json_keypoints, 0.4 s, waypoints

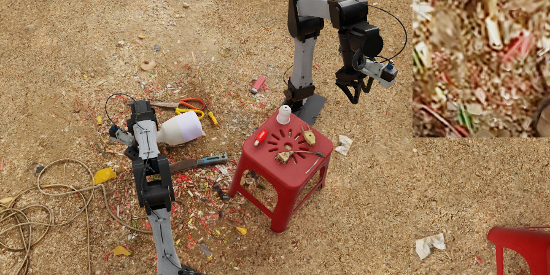R -208 -261 367, -49 25 -84, 24 96 14, 59. L 351 79 35, 26 10 -96, 6 -99 -9, 19. Camera -252 659 1452, 27 -46 -85, -86 -50 0
{"right": {"points": [-149.7, -290.1, 467.5, -217.5, -298.7, 361.2, -198.5, -222.4, 372.6]}, "left": {"points": [319.9, 67.0, 150.5, 352.1, 59.9, 33.5, 349.9, 98.8, 37.1]}}

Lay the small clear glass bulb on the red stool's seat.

{"right": {"points": [-149.4, -290.1, 467.6, -217.4, -298.7, 361.3, -198.2, -222.0, 372.8]}, "left": {"points": [207.5, 44.8, 289.8, 236.9, 17.9, 175.2, 249.9, 49.9, 176.3]}}
